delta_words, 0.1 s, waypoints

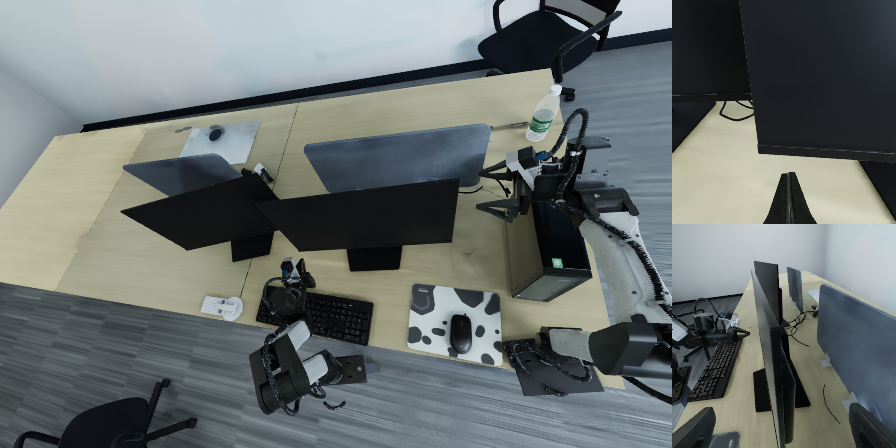R 171 611 364, -96 12 26, 27 9 96, 93. L -391 848 322, 0 20 98, 100 -1 0, 0. Camera 973, -26 85 46, 95 30 0

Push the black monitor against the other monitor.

R right 1 down 1 tipaway 0 open 1 L right 5 up 1 away 25 tipaway 0
